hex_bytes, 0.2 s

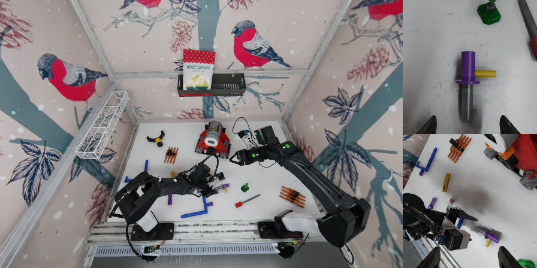R 147 648 386, -67 70 24, 70 50 51, 56. L 56 849 329, 63 76 16, 25 0 -97, 60. Camera 897, -2 77 64, 100 2 0

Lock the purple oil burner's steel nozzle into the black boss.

8097FF7FD8008078076647EF8018C37F18028165A5
